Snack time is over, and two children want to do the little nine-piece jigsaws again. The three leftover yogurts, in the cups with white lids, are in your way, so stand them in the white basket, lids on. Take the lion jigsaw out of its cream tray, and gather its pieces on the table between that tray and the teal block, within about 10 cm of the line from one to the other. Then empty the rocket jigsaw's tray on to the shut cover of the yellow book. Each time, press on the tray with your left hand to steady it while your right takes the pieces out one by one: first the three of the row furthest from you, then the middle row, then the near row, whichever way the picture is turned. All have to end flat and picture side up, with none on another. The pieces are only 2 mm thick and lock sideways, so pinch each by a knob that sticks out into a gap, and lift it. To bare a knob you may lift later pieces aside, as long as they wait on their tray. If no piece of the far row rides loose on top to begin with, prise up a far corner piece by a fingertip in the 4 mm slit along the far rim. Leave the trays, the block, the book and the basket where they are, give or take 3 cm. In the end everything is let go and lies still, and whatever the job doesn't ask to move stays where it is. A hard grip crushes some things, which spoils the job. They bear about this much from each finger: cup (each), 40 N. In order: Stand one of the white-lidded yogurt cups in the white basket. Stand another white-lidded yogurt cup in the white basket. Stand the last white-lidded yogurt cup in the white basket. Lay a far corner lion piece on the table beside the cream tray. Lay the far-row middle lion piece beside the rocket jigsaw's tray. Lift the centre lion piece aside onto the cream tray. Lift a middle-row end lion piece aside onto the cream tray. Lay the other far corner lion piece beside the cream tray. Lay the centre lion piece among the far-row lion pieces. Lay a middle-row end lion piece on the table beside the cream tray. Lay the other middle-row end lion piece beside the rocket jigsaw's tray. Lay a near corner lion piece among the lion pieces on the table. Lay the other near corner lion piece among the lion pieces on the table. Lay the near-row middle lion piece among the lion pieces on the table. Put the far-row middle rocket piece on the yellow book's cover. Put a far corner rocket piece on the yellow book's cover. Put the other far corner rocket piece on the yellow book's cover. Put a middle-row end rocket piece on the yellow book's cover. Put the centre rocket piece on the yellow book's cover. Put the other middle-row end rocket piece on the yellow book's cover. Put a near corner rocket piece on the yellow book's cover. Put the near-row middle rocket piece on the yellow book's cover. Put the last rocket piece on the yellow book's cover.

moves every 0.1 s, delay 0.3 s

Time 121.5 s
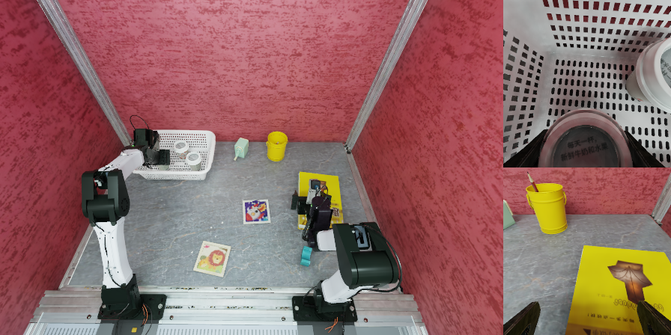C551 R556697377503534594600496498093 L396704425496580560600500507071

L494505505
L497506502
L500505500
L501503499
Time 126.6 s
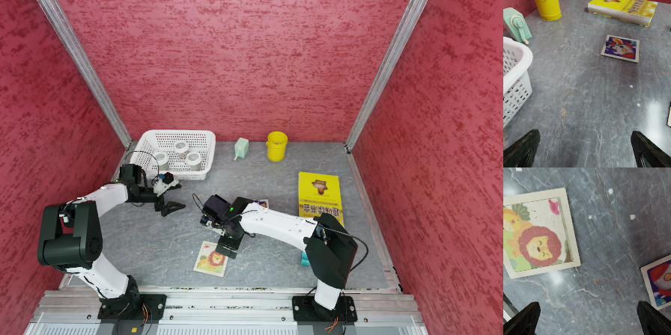C551 R484698327492599512530491595093 L436694366582551527532499405093

R512502482492496491500 L532503470505521492500
R514501487494498493500 L526501475504518493500
R510501490495498494500 L529503473504519492500
R509500491495498495500 L529501473505520492500
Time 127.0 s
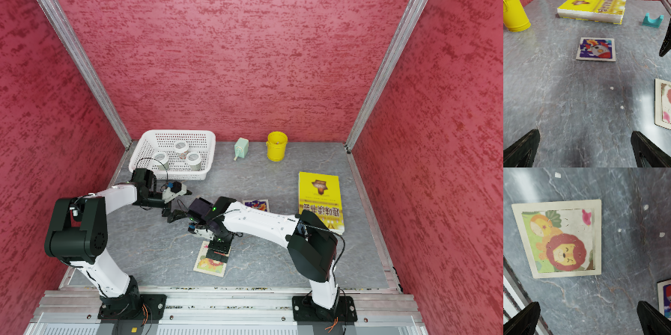C551 R478698323498600504522496598093 L445698360587547513512504401093

R508500491496498496500 L526499477504517492500
R506501493496498496500 L523500479504515492500
R505501495497499497500 L519497484504513493500
R502501497 L518497486503512493500
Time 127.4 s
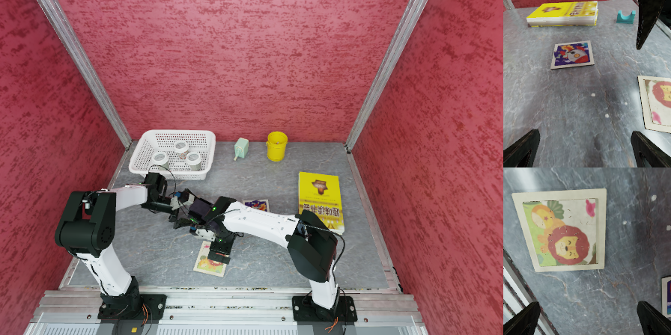C551 R480698321500600502521498598093 L453703353589545497493507401093

R501501498 L515497488502510493500
L512497490501506494500
L509496492500504494500
L507496494500502494500
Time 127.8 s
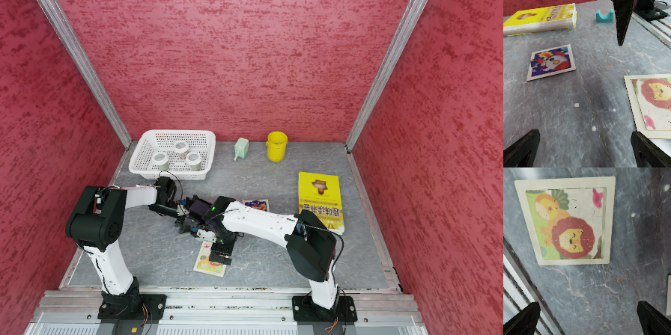C551 R481698320503600499520500598093 L458706349589543488482512402093

L506499493498501495500
L506501491498501495500
L507501491498501495500
L506498493497501495500
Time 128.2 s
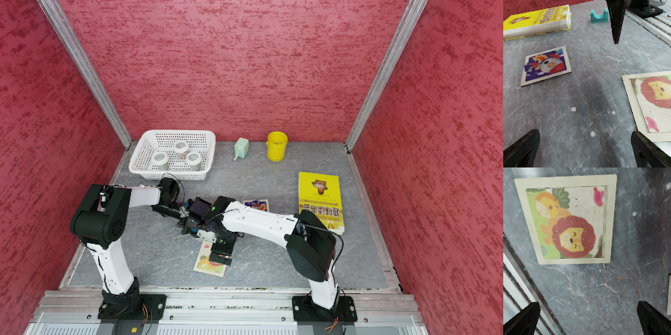C551 R481698320503600499520500598093 L459708348589543487479514403093

L505495494496500495500
L505493495496500495500
L504492495496500496500
L504492494496500496500
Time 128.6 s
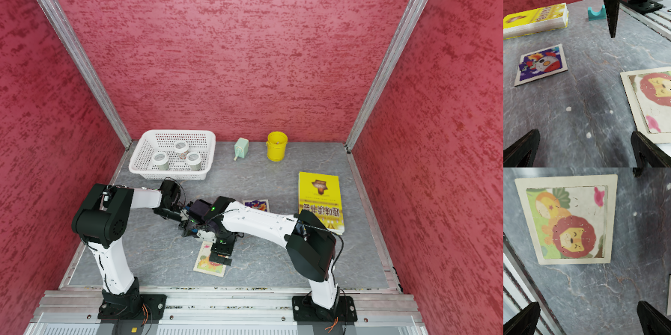C551 R481698320503600499520500598093 L460710347589543487478515404093

L504492494496500496500
L503493494496500496500
L502494496497500497500
L501495498
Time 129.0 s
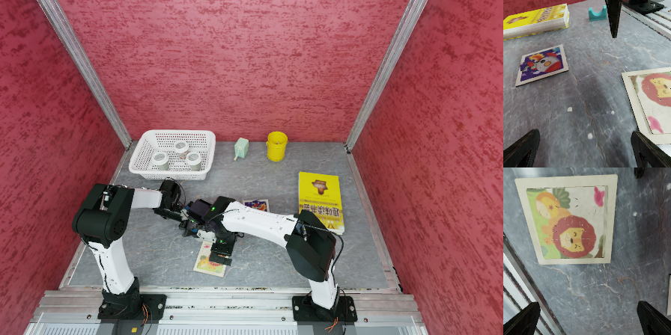C551 R481698320503600499520500598093 L460710347590541487479515403093

L500497498
L500498499
hold
hold
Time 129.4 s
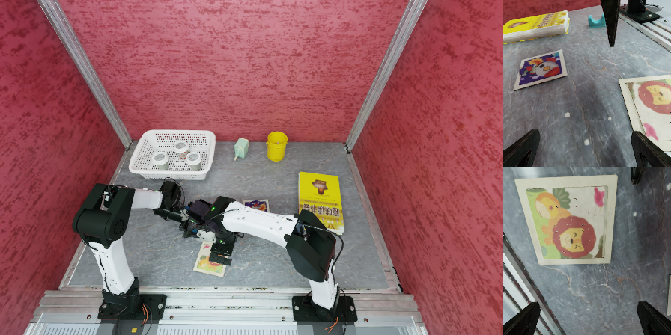C551 R481698320503600499520500598093 L461708346591538486479513403093

hold
R488508501499500503495 L499500499
R477517501498499506495 L498501497
R474529501497499506490 L498501498
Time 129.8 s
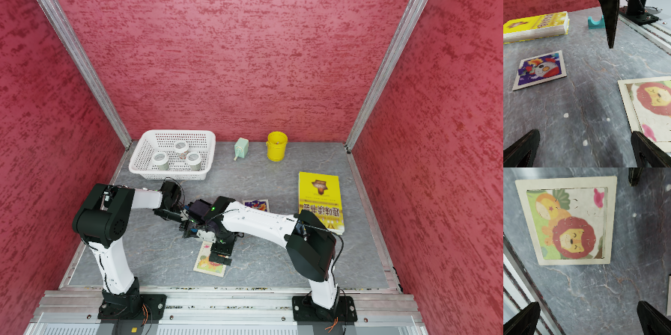C551 R481698320502600499520500598093 L461708346591538485479512403093

R477533500497499506490
R484526500498499505490
R493520498498499502490 L500506499499500501500
R500516497498499500491 L499512498497500501500
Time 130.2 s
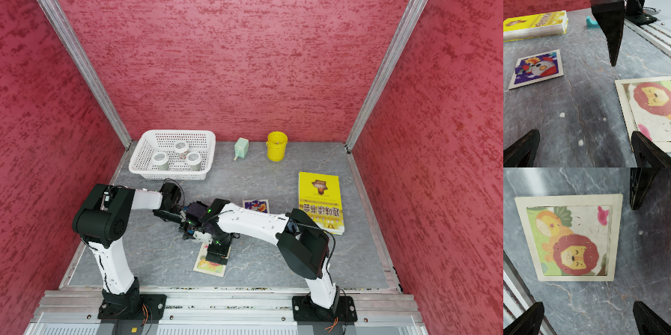C551 R475705321499600497519503598081 L461709345591538485479510403093

R503513496498499498495 L499512498497500501500
R505512495497499497500 L499517497495500502500
R506512495497499497500 L499520496494500502500
R506509495497499498500 L499518497494500502500
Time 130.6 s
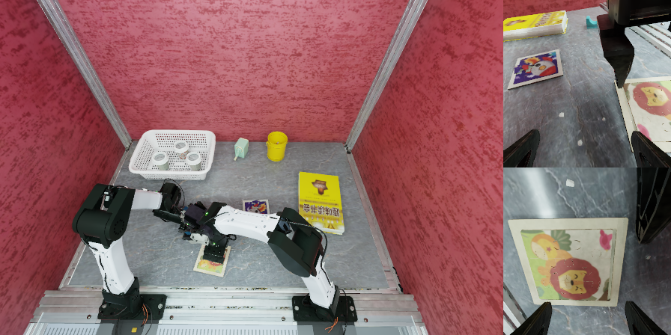C551 R472709321496600497519504598069 L461709344591538485479510403093

R505507496 L498517497495500501500
R506506496 L499515498496500501500
R506506496 L498515498497500503500
R507506496 L498514499498501504500
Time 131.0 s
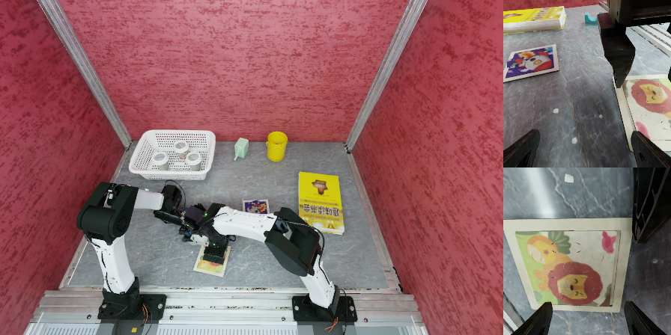C551 R472711321497600496519505598069 L460712343591538483479505402093

R507506496 L496515500499501505500
R506504497 L495518500499501507500
R503502499 L494520500500501509500
L495518501501501508500
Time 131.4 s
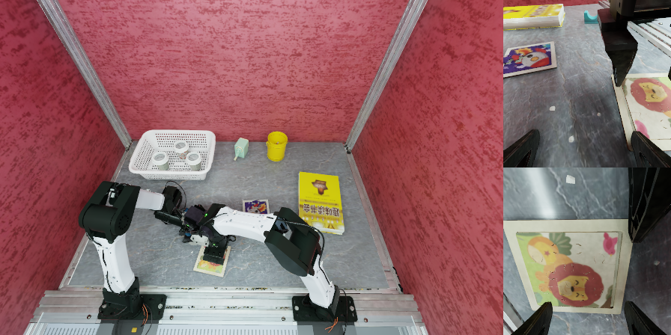C551 R473712320498600495518505598069 L460713343591538482479503402093

L495516501501501507500
L495516502501501507500
L495516502501500507500
L495516501501501507500
